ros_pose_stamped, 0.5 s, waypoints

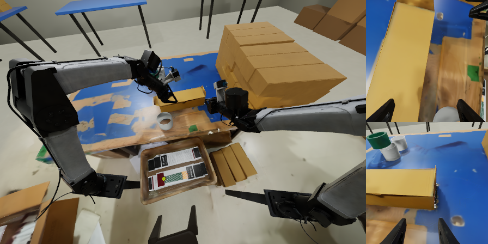R 431 -78 113, 80 44 -40, 42 -90 -13, 43. L 435 123 125, 18 -58 -79, -89 -44 12, 83. Camera 31 17 528, 52 8 -85, 8 -100 -4
right_pose: {position: {x: 0.4307, y: -0.0782, z: 0.1128}, orientation: {x: -0.824, y: -0.148, z: -0.519, w: 0.172}}
right_gripper: {position: 0.0430}
left_pose: {position: {x: 0.4353, y: 0.1232, z: 0.1251}, orientation: {x: 0.814, y: -0.483, z: 0.238, w: 0.216}}
left_gripper: {position: 0.0830}

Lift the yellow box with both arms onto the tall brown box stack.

right_pose: {position: {x: 0.4639, y: -0.0856, z: 0.0940}, orientation: {x: -0.820, y: -0.030, z: -0.520, w: 0.237}}
right_gripper: {position: 0.0426}
left_pose: {position: {x: 0.4313, y: 0.1643, z: 0.1259}, orientation: {x: 0.872, y: -0.304, z: 0.192, w: 0.332}}
left_gripper: {position: 0.0713}
